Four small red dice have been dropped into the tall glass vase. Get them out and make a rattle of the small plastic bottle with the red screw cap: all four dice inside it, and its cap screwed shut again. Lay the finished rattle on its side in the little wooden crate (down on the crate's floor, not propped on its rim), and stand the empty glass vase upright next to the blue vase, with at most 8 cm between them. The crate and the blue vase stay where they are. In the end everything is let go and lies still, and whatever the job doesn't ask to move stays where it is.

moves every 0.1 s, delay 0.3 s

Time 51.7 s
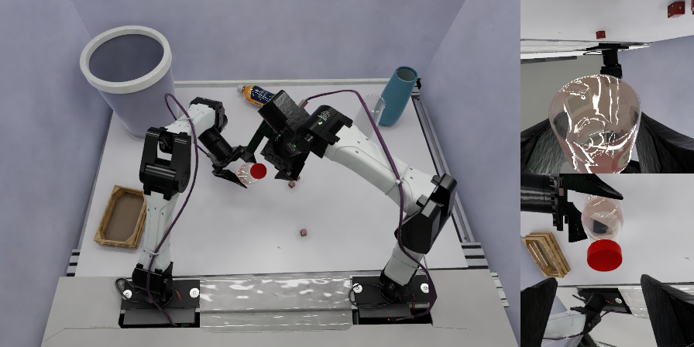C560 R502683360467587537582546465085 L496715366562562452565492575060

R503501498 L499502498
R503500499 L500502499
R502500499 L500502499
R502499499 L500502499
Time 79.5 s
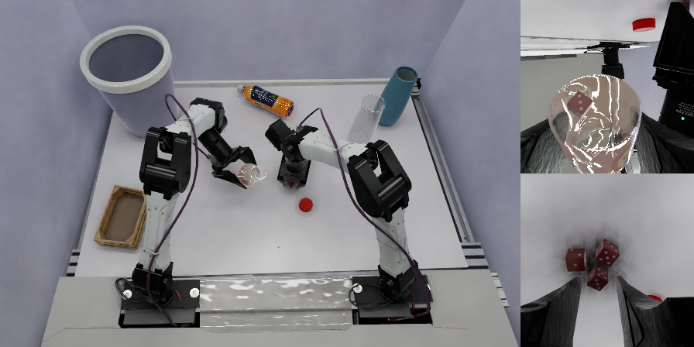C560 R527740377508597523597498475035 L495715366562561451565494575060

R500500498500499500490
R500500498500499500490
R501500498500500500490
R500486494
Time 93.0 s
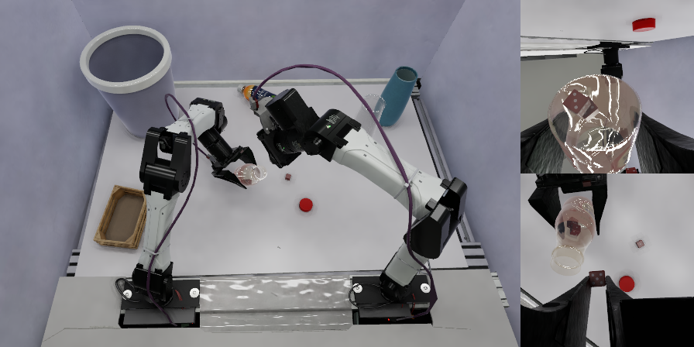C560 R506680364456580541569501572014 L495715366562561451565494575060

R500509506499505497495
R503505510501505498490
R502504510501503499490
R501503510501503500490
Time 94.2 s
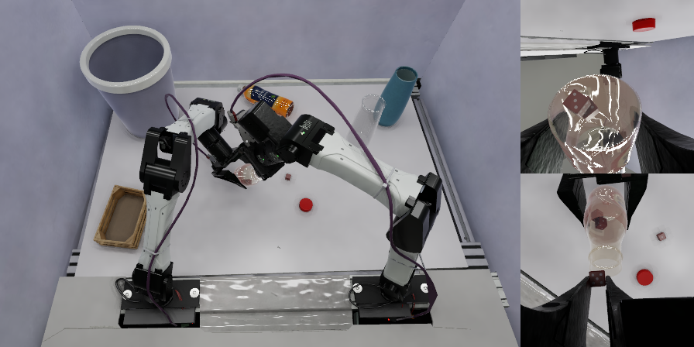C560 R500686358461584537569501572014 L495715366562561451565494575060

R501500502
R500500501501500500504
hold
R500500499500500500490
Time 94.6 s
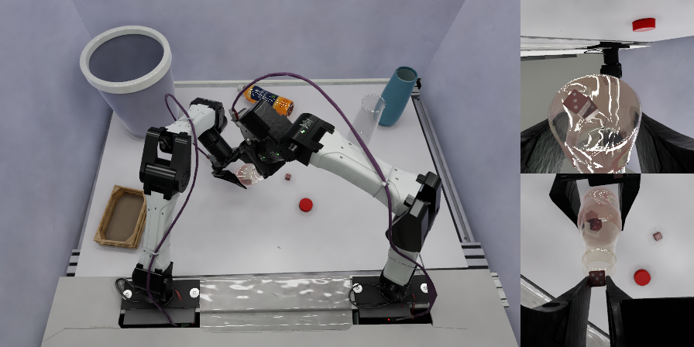C560 R501687359462584538571500571014 L495715366562561451565494575060

hold
R500500499500500500504
R500500499500500500539
R500500498500500500538
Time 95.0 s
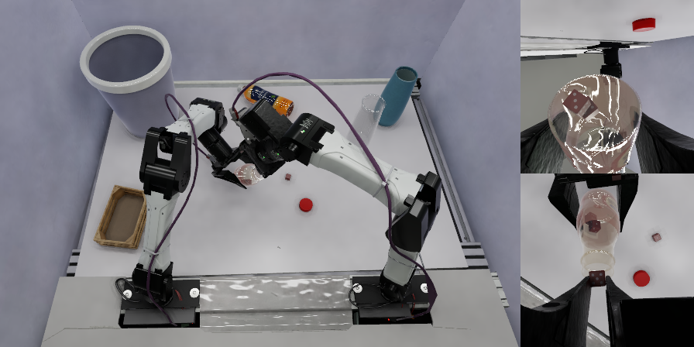C560 R500687360462584538571500571014 L495715366562561451565494575060

R505493496500500500529
R510487493
R522485494499502500500
R533484494498504500500
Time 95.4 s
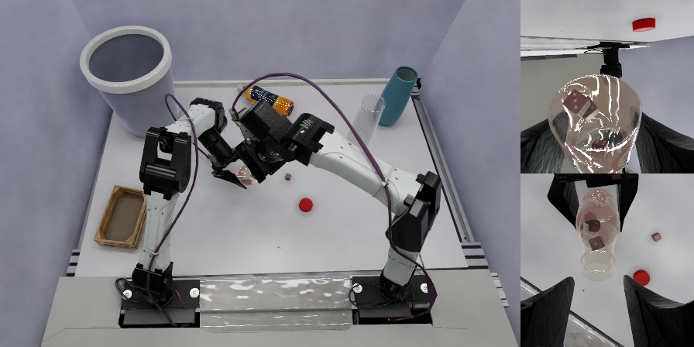C560 R501687360462584538571500571051 L495715366562561451565494575060

R544486500492514499500
R550488506486524498500
R547496510480532497500
R543501511476536497500
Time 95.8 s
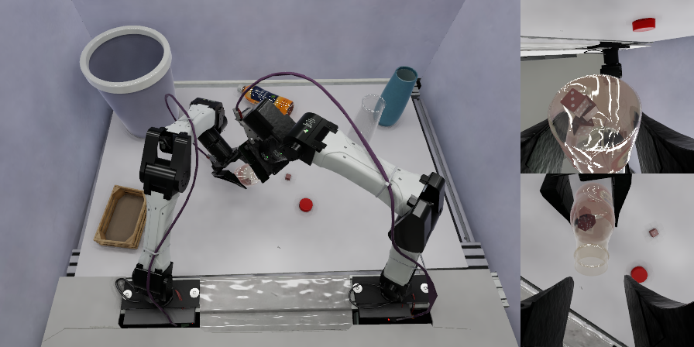C560 R506686360465585539574500567051 L495715366562561451565494575060

R533520513474537496500
R528537511472537495500
R518555513473536495500
R509564516474535497500
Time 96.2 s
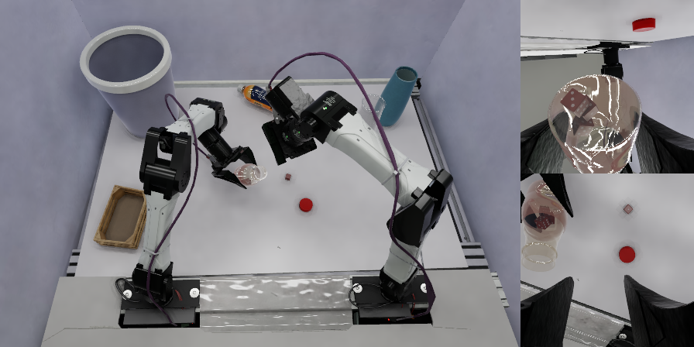C560 R520686369480592535592505538051 L495715366562561451565494575060

R501570521477535498500
R496573525479535499500
R493564523484530500500
R490555520488525502500
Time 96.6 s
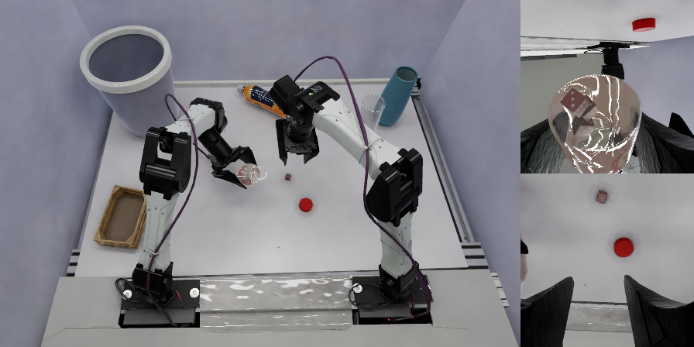C560 R525708376498599514600502502051 L495715366562561451565494575060

R491539511494516503500
R491528506497510504500
R492521502499505504500
R496522498498503503500
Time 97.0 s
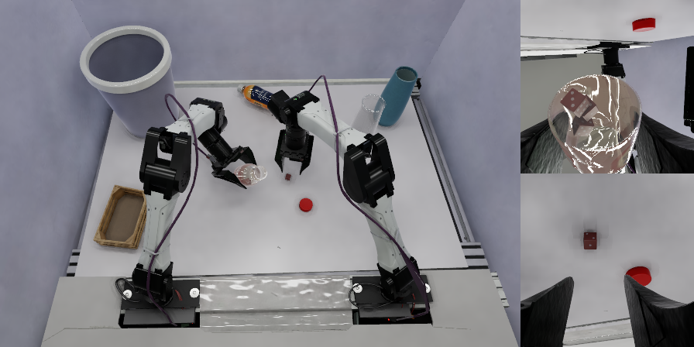C560 R525731383505600500597495477051 L495715366562561451565494575060

R498520495497502502500
R498516495497502502500
R498511495497502502500
R499509495496502501500
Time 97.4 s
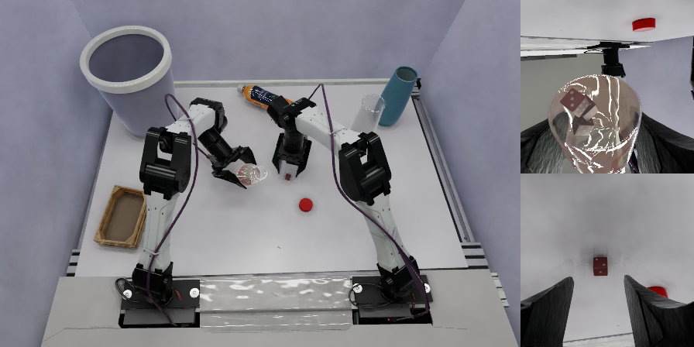C560 R524737384502600502596499474051 L495715366562561451565494575060

R500506493496501501500
R500505493495501500500
R501503492495501500500
R501502491495501500500
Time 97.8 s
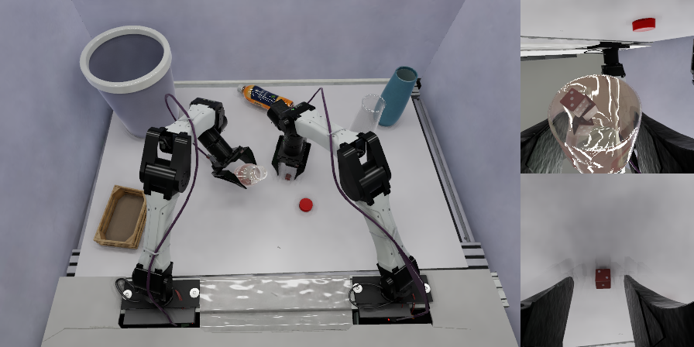C560 R523740385501600503596500473051 L495715366562561451565494575060

R501501492495501500500
R501501492495501500500
R501501492495501500500
R502500493496501500500
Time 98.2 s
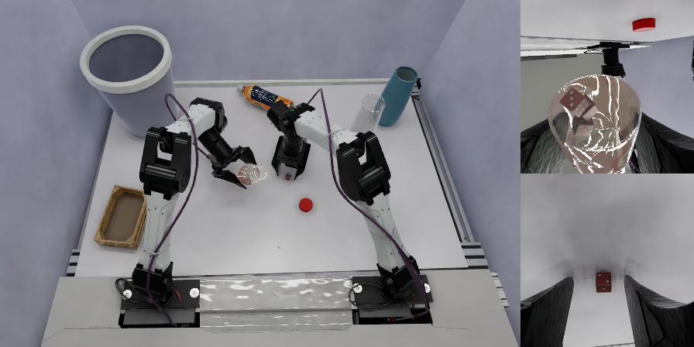C560 R523740385501600503596500473051 L495715366562561451565494575060

R502499494497501500500
R502499496
R502499498
hold
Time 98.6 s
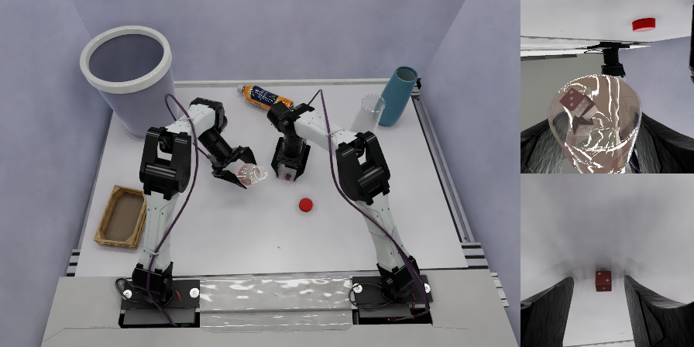C560 R523741384500600500596500472051 L495715366562561451565494575060

hold
hold
hold
hold
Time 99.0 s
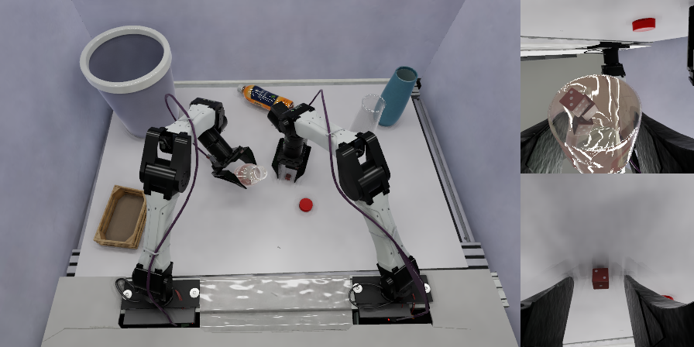C560 R523741383500600499596499472051 L495715366562561451565494575060

R500500501500499500460
R500500501500499500460
R500500501500499500469
R500500501500499500494
R500500501500499500494
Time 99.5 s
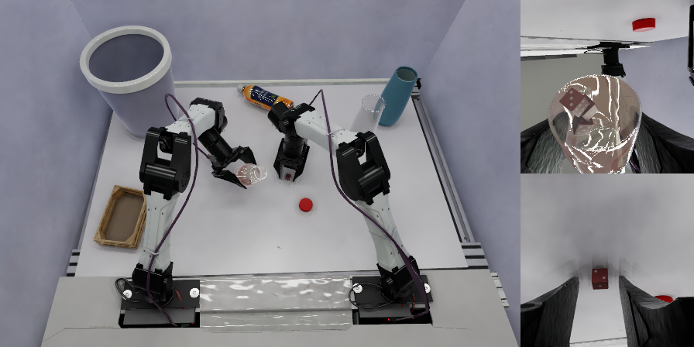C560 R523741383500600499596499472015 L495715366562561451565494575060

R500500501500499500494
R500488501
R500477501
R499472500502499501490
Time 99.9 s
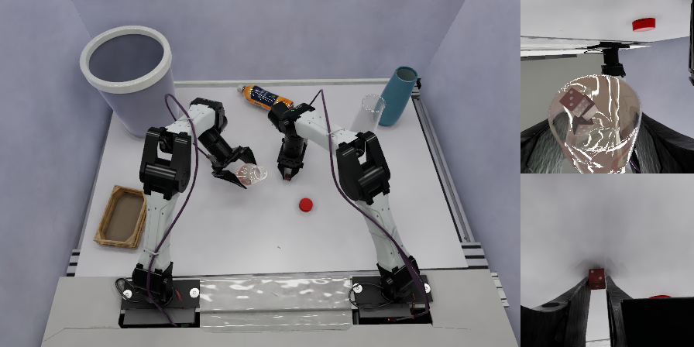C560 R523741383500600498596499472015 L495715366562561451565494575060

R499472499503499501490
R501473494504498502490
R501467492506498504490
R501461490508497505490
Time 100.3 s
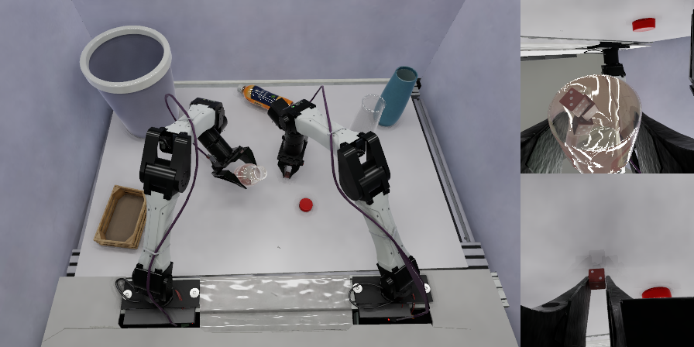C560 R523737383501600498596498472015 L495715366562561451565494575060

R499457489510496507490
R496457490512496508490
R496461490512495509490
R495452485515494511490
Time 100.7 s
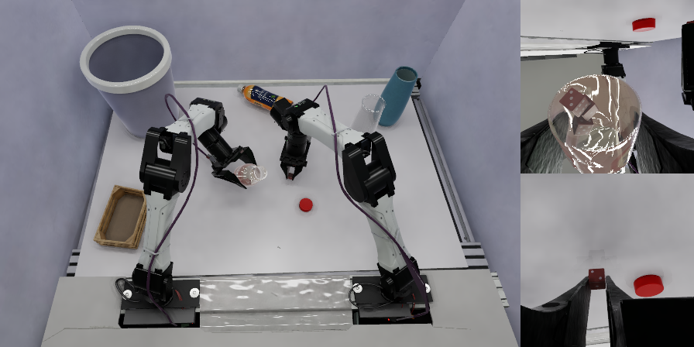C560 R526731379500600499596499472015 L495715366562561451565494575060

R493442480518492514490
R485427475522491517490
R476415476526489520490
R463411481527489521490
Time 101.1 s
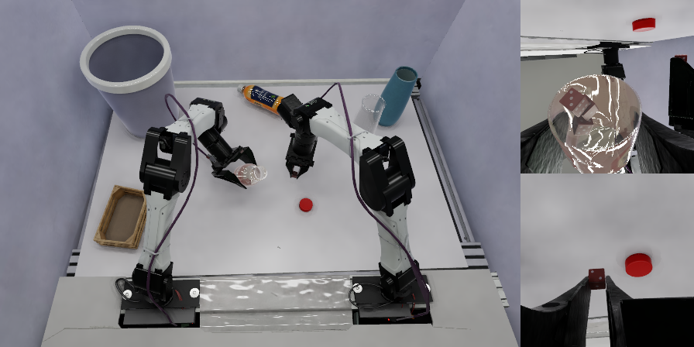C560 R528722374495600506596506474015 L495715366562561451565494575060

R456415484526489521490
R453431483522491517490
R450439485519493516490
R453458484515497513490
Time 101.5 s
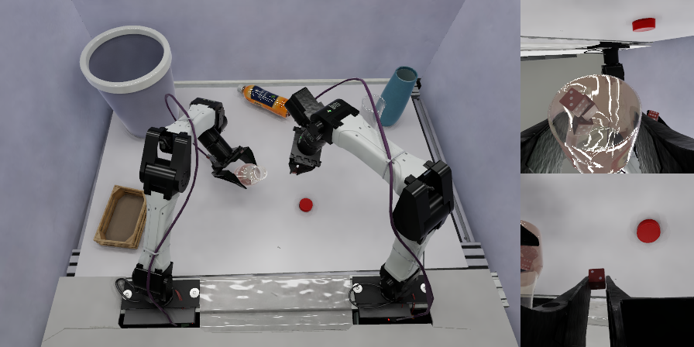C560 R522697365477594525596527488015 L495715366562561451565494575060

R458472485513501511490
R470484496511503509490
R478490507509504508490
R487494514508505507490
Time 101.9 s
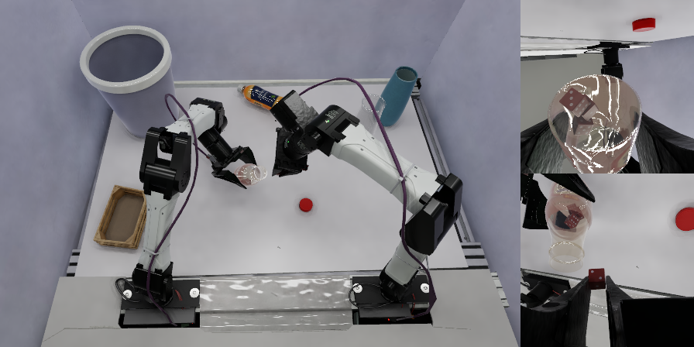C560 R509689356467589530594535500015 L495715366562561451565494575060

R490497515507505506490
R491499513507504505490
R492499513506503504490
R492497512506503504490
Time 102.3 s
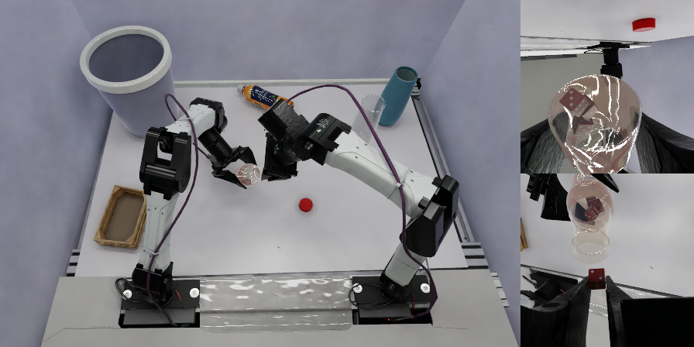C560 R504688355464587533593538500015 L495715366562561451565494575060

R493496511506502504490
R493496510506502504490
R493496510505502504490
R494497509505502503490
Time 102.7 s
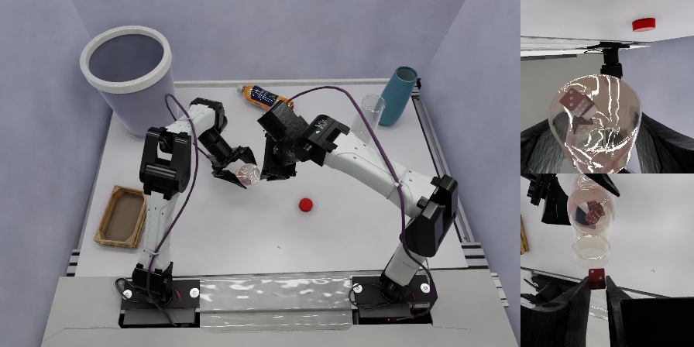C560 R503689356464587534592538500015 L495715366562561451565494575060

R494496509505502503490
R495497508505502503490
R496497506503502503490
R497497504502501502490
